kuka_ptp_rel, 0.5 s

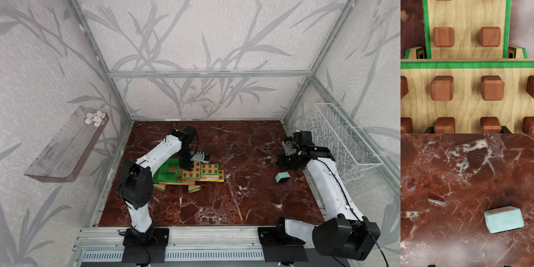R joints -7 71 67 -65 0 -2, 268 -337 189, 35 -3 -93, -9 -100 0, 50. L joints -28 105 89 -70 10 64, 299 109 129, -2 -19 -98, -100 5 1, 45. Camera -116 56 886, 64 0 -77, -1 -100 -1

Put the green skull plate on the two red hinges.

R: GRIP(49.5)
L: PTP_REL {A1 0.16, A2 -0.53, A3 -0.71, A4 0.44, A5 0.18, A6 0.13}
L: GRIP(0.0)
